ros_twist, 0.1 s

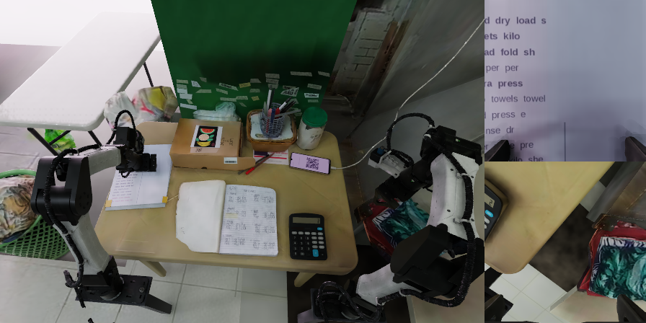R 278 -441 207, 12 12 -99, 65 -76 -1, 93. L 437 383 17, 42 5 -91, 12 -99 0, 89. Camera -98 -39 877, 56 3 -83, 7 -100 1

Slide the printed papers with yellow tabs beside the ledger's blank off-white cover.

right_twist: {linear: {x: 0.000, y: 0.000, z: 0.000}, angular: {x: 0.00, y: 0.00, z: 0.00}}
right_gripper: {position: 0.094}
left_twist: {linear: {x: -0.082, y: -0.011, z: -0.001}, angular: {x: -0.07, y: 0.02, z: 0.00}}
left_gripper: {position: 0.090}
